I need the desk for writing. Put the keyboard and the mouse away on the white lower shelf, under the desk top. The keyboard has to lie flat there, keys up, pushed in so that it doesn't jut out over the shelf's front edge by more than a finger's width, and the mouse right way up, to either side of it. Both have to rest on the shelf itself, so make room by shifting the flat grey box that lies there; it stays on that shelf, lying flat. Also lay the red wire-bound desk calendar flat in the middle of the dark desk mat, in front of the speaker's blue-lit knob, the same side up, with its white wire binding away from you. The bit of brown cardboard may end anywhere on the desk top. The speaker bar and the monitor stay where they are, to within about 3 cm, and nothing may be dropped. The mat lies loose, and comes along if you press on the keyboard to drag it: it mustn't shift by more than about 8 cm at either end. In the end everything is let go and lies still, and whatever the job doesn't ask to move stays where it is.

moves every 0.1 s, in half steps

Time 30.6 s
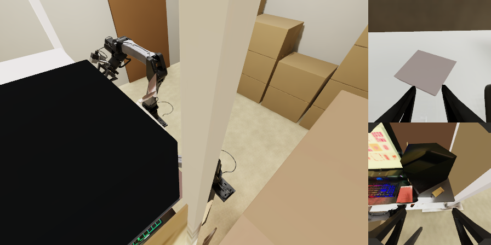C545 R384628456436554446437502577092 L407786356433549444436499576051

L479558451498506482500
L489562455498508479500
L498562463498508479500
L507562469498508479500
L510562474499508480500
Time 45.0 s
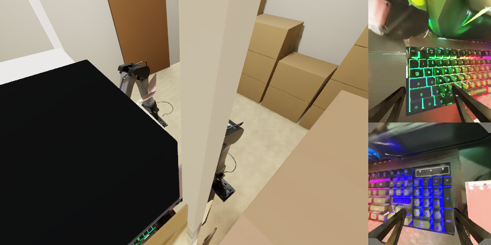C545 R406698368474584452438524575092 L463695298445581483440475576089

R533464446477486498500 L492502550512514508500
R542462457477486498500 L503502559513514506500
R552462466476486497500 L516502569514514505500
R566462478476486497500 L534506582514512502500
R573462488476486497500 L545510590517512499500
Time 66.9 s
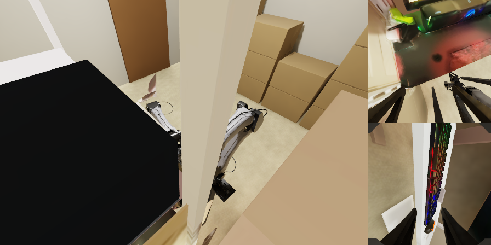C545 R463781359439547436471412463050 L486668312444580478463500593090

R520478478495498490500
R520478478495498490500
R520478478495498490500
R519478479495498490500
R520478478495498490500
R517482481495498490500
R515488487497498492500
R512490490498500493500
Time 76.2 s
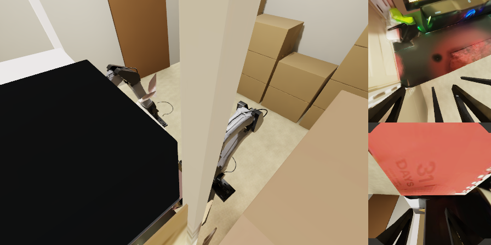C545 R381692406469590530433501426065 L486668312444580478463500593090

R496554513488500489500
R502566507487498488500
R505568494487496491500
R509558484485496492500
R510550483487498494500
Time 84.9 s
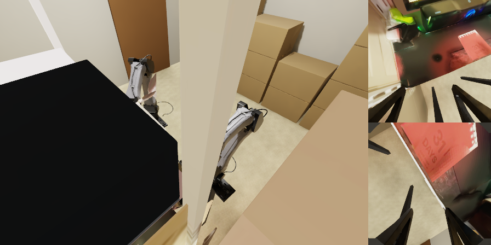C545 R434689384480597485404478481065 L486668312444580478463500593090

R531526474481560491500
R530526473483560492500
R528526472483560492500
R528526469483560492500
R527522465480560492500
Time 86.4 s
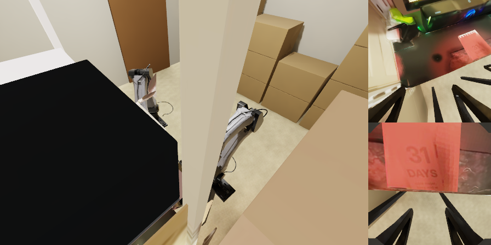C545 R446700371480597486427495569065 L486668312444580478463500593090

R499502459487518499500
R497502459489514501500
R495502461489512501500
R490500464490508502500
R487500467492506500500
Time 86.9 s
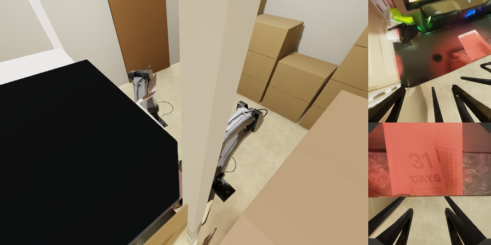C545 R446701368480597485432497573065 L486668312444580478463500593090

R490498469493504502500
R490498472493504502500
R493500475493504502500
R493500478493504502500
R495500479493504502500
R495500479493504502500
R495500479493504502500
R495500479493504502500
R495500479493504502500
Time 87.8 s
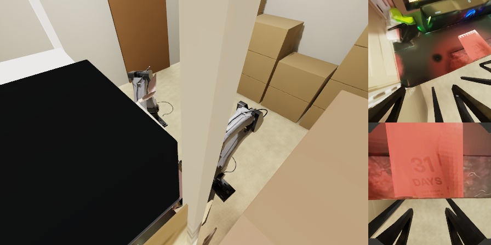C545 R445701367480597484433498574065 L486668312444580478463500593090

R495500479493504502500
R493500480493502502500
R495498485
R495498490
R497498494
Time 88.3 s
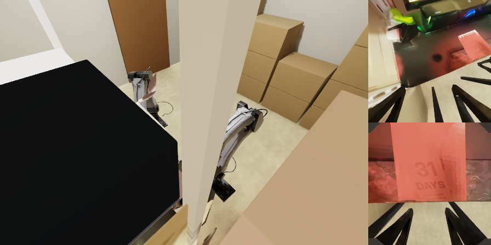C545 R445701365480596482433500574065 L486668312444580478463500593090

R496500496
R497500497
R497500497
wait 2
R496500496
R493500493
R485500487
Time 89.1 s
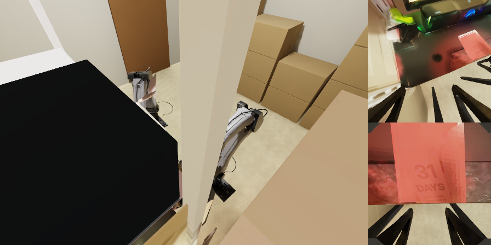C545 R445701364479596482434500575065 L486668312444580478463500593090

R481498483
R476498478
R473498479501498501500
R474500481504496501500
R474502487506496500500
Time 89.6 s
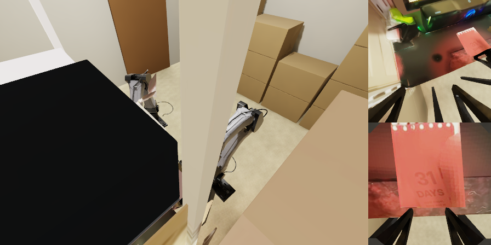C545 R439701359478596481436501577065 L486668312444580478463500593090

R477502493508494500500
R483502495507494498500
R494496500504494498500
R505490507504494498500
R520486529507494498500
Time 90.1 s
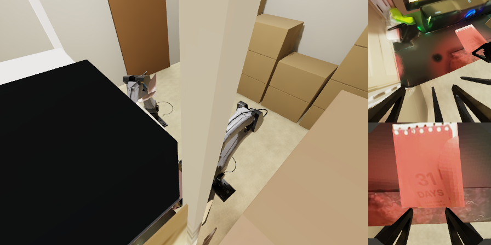C545 R435700356477595480436501577065 L486668312444580478463500593090

R532480548510496498500
R527466568509490502500
R518452584506486505500
R497442592499484507500
R479442589493484507500
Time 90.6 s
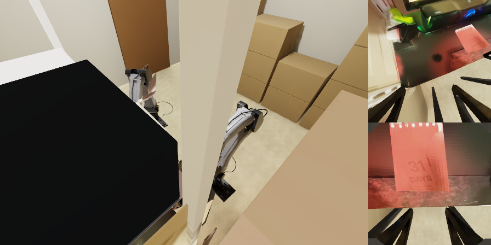C545 R437694366477595479434500575065 L486668312444580478463500593090

R475454578493484507500
R474464571496484507500
R479474562497484506500
R486480557499484504500
R490482550499484504500
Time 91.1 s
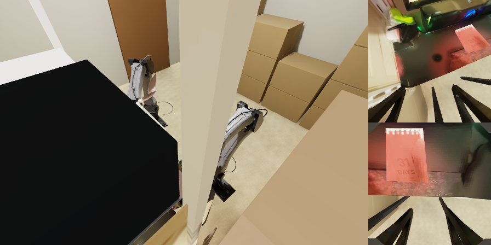C545 R431687377474593474430501571065 L486668312444580478463500593090

R495484541500486503500
R500490535501486501500
R502494534501488501500
R502498537503488500500
R502496537503490500500
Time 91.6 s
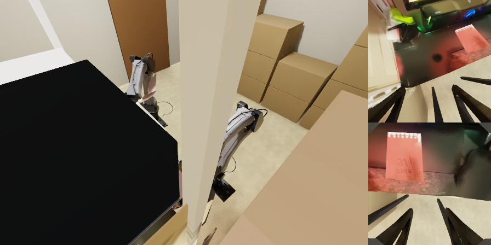C545 R429684380473592472427500569065 L486668312444580478463500593090

R502494534501490499500
R504496534501490499500
R509500532503490497500
R511504526503492497500
R514506523504492496500
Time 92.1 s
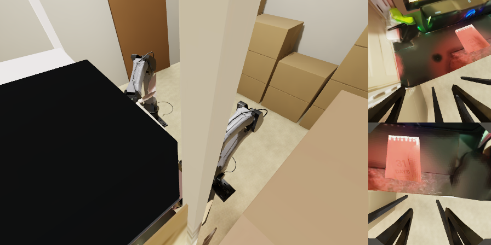C545 R428682382472591470426500568065 L486668312444580478463500593090

R512508522504492496500
R512508522504492496500
R512508522504494496500
R514506521504494496500
R514506521504494496500
R514506521504494496500
R514506521504494496500
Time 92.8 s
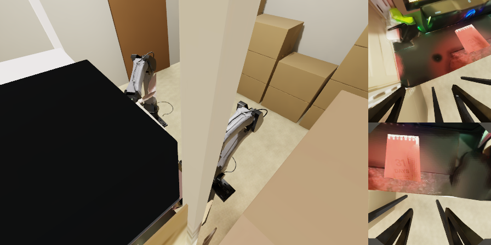C545 R428683383472591470426500568065 L486668312444580478463500593090

R514506521503494497500
R514504518503494497500
R512502511501494496500
R510502504501496496500
R510502504501496496500
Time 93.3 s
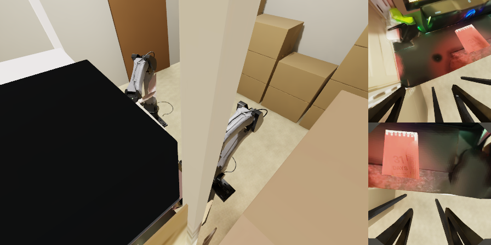C545 R428683385472592471426499567065 L486668312444580478463500593090

R510502504
R509502502
R509502502
R510502501
R509502502
R509502502
R509502502
R509502502
R509502502
R509502502
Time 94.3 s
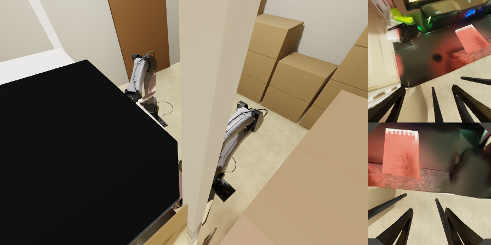C545 R429683385473592471425499566065 L486668312444580478463500593090

R506502503
R504500501
hold
hold
hold
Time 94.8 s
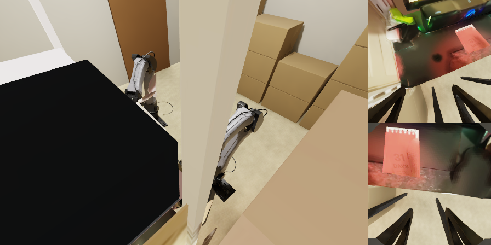C545 R429683385474592471425500566065 L486668312444580478463500593090

hold
hold
hold
hold
hold
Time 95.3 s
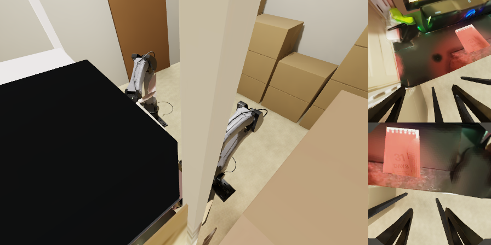C545 R429683385474592471425500566065 L486668312444580478463500593090

hold
hold
hold
hold
hold
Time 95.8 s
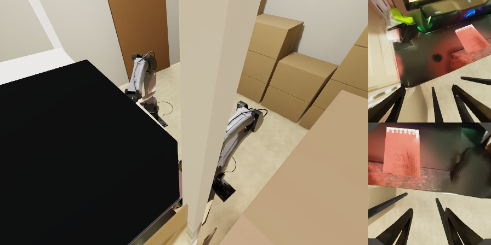C545 R429683385474592471425500566065 L486668312444580478463500593090

done
